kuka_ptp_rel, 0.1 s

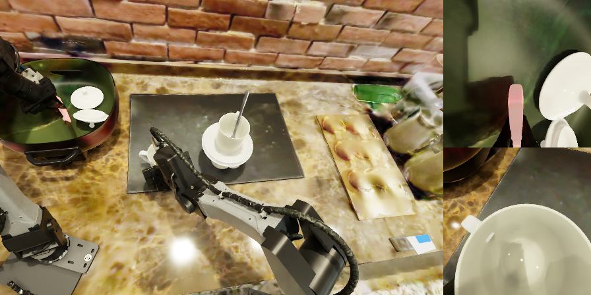R joints 60 116 72 1 10 10, 284 134 67, 51 54 -68, 73 -69 0, 93. L joints 37 112 84 -53 23 -13, 357 497 80, 35 -23 -91, 67 -62 41, 10. Camera 2 -4 710, 53 -2 -85, 25 -95 18

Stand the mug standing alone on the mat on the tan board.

R: PTP_REL {A1 -0.05, A2 0.39, A3 0.23, A4 0.19, A5 -0.05, A6 -0.03}
L: GRIP(0.0)
